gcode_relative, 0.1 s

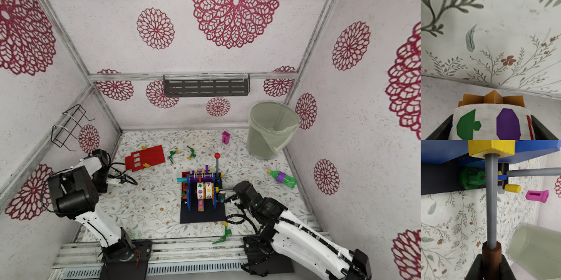R 210 -196 147, 71 13 -69, 70 -1 71, 17. L 286 523 57, -12 49 -87, -96 -27 -2, 72. Camera -116 -46 884, 65 -3 -76, -4 -100 0

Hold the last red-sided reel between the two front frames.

T1 G91 G1 X0.0 Y0.0 Z0.0 A0.0 B0.0 C0.0 S14.3
T2 G91 G1 X-1.3 Y-7.7 Z3.9 A-0.7 B-1.4 C-0.3 S30.3
